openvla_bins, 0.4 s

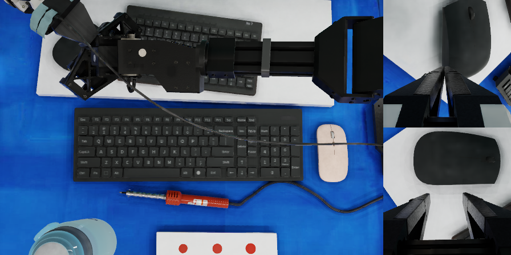R -183 -128 721, -49 -16 85, 58 -79 19, 32. L -257 -197 734, 36 46 81, 72 42 -56, 0. Camera 764, 5 -20 -98

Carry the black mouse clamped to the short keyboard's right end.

126 129 139 128 129 130 132 128 133 140 127 128 128 0
